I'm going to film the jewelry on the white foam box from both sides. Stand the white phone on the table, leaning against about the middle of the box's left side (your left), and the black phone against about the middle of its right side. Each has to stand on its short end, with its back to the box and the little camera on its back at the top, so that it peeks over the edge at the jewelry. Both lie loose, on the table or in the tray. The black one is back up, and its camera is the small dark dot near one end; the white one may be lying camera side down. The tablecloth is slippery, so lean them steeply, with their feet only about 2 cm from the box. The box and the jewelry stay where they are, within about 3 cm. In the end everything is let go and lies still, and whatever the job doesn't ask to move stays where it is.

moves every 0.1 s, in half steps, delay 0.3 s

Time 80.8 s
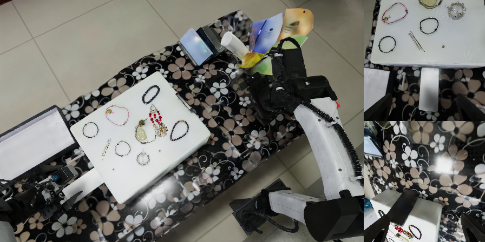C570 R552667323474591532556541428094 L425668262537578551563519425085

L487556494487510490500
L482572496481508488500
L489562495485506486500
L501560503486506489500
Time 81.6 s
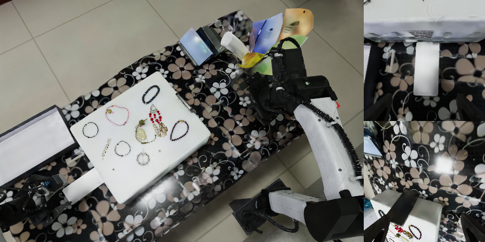C570 R552667323474591532556541428094 L413685256537584540563509423085

L520544524492502490500
L525540525494502491500
L527538524494502491500
L531542522493502489500
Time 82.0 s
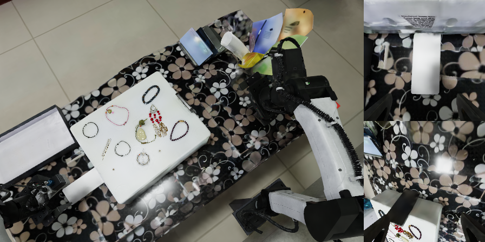C570 R552667323474591532556541428094 L411691256536586535562505422085

L535544519493502489500
L535546519494502487500
L534542517494502487500
L532536517494502487500
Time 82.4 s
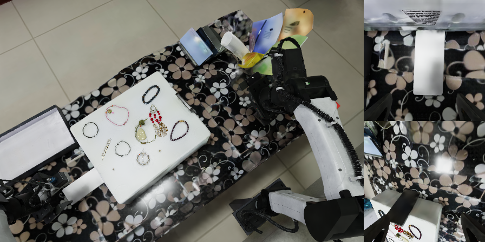C570 R552667323474591532556541428094 L410693257534588534562506422085

L533532516495504485500
L534530514495504485500
L535530515496504483500
L535528515496504483500
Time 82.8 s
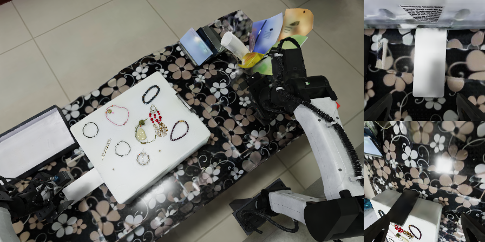C570 R552667323474591532556541428094 L410695257533589533563506422085

L535526515496504483500
L535526515496504483500
L535526515498504485500
L535524515498504485500
L535526515496504483500
L535526515496504483500
L535526515496504483500
L535524515498504485500
L535524515498504485500
L532520513497502486500
L527516510498502487500
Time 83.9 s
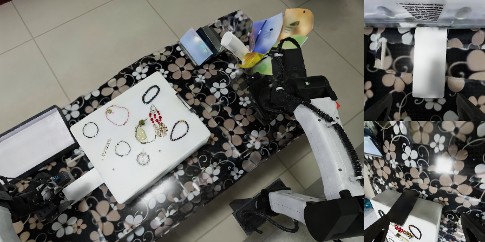C570 R552667323474591532556541428094 L410696257533589532563505422085

L525514509498500487500
L525514509498500487500
L525516509498500487500
L525514509498502487500
L527514510498502487500
L525514509498502487500
L525514509498502487500
L527514510498502487500
L525514509498502487500
L530528509498504487500
L531542510498504487500
L532554508498506487500
L529556511500506488500
L525546513501506491500
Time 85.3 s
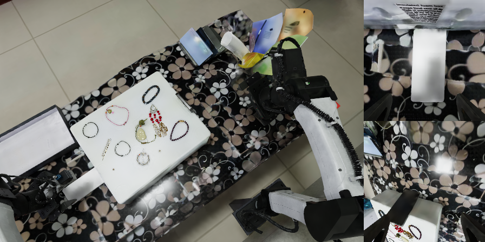C570 R552667323474591532556541428094 L412697258535589531562503422085

L522538514503506492500
L522534514503506492500
L524534510503506492500
L525536509501506491500
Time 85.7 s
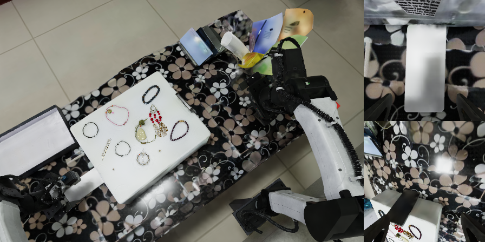C570 R552667323474591532556541428094 L413703258536588530562501421085

L525536509501506491500
L524532510501506491500
L524530510501506491500
L525526509501506491500
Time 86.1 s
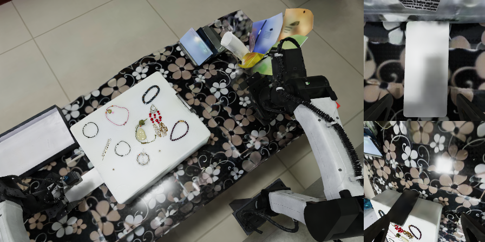C570 R552667323474591532556541428094 L413706258536588530562502421085

L527522510501506491500
L528520508499506490500
L528518508499506490500
L526518507499506490500
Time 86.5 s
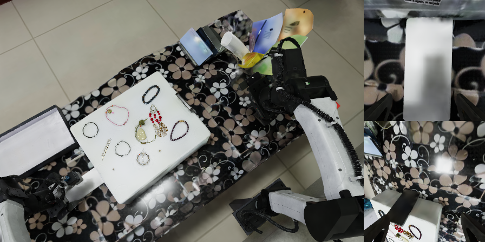C570 R552667323474591532556541428094 L412708258535588530562502421085

L526516507499504490500
L526516507499504490500
L526516507501504491500
L526516507501506491500
L526516507499506490500
L524514508501506491500
L524514508501504491500
L524514508501504491500
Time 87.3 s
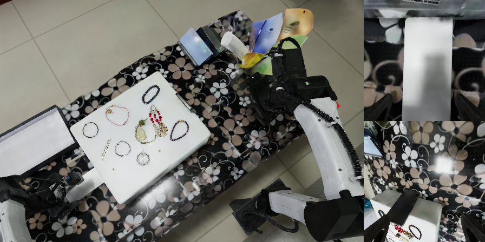C570 R552667323474591532556541428094 L413708258535588530561502421085

L525514509501504491500
L526514507499506490500
L526514507499506490500
L526514507499506490500
L526514507500504488500
L526514507500504488500
L523510505501504491500
L520506505501504491500
L520506505501504491500
L520506505501504491500
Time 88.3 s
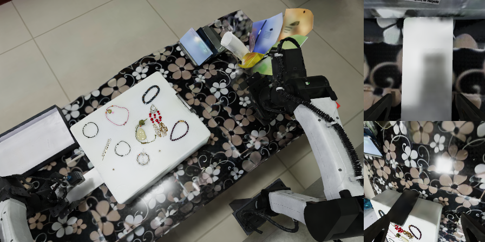C570 R552667323474591532556541428094 L413709258536588530561502421085

L520504505501504491500
L520504505503504492500
L520504505503504492500
L511504502500502496500
L500506496500500500500
L499506497500500500460
L502506497500500500460
L504506500500502500460
L503504502500502500460
L503504502502502501460
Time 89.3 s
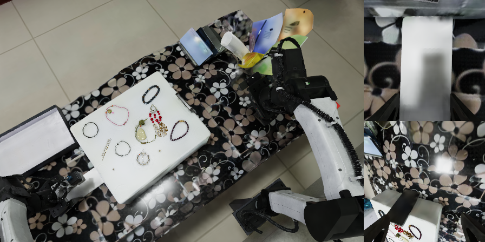C570 R552667323474591532556541428094 L413710258536589529561501421060

L503504502502502501460
L493504493
L483502485
L469498471502500501490
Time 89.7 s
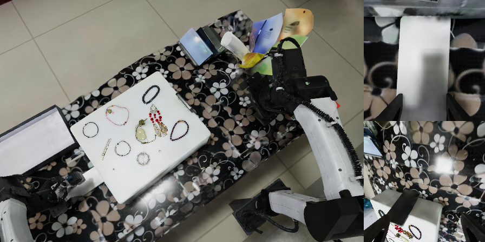C570 R552667323474591532556541428094 L413710258536589529561501421055

L452496456500498500490
L439492443500492500490
L437490435499488497490
L457490445499490494490
L460490447500488493490
L463488446500486493490
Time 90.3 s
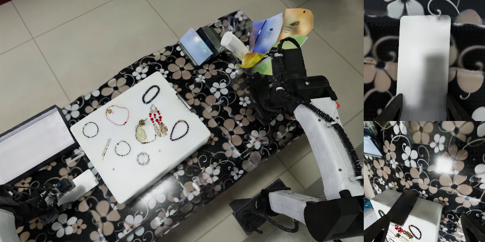C570 R552667323474591532556541428094 L404709252533589532565503424055

L469488455501488491490
L467490454501486491490
L470492458501484491490
L477494462501482491490
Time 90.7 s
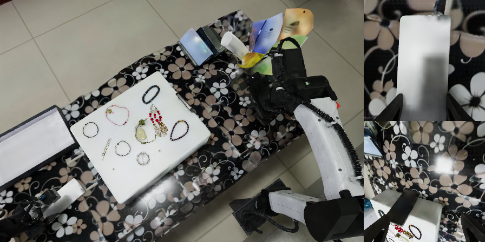C570 R552667323474591532556541428094 L395709243528590534571504430055

L481496467501480491490
L486500477503484492490
L488502485503488492490
L493502496503492492530
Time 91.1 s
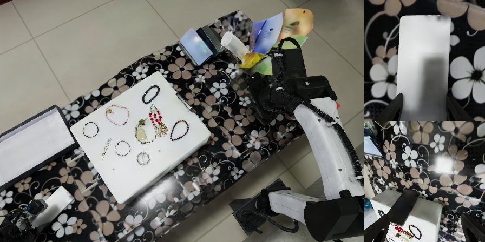C570 R552667323474591532556541428094 L388709235525590536577504437055

L497502501503494492530
L499500502501494494525
L502498501501496494500
L502498501501496494500
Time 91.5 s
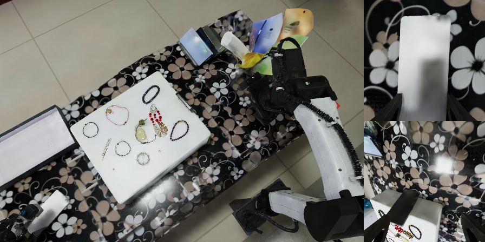C570 R552667323474591532556541428094 L386709233524589537580503440071

L502498501501496494500
L506480506494496499500
L509460512485496505500
L521446527474496515500
L533430542464498525500
L542424554459498531500
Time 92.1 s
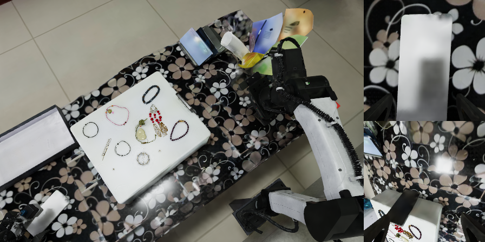C570 R552667323474591532556541428094 L386710233524590537581502441084

L543434548459496531500
L529458522467492522500
L521476508468488520500
L518478502468488520500
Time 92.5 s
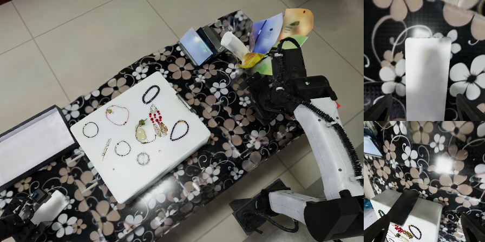C570 R552667323474591532556541428094 L391703241514597521579502438084

L519476507470490522500
L521474508478494517500
L519472507478494517500
L512472500478492517500
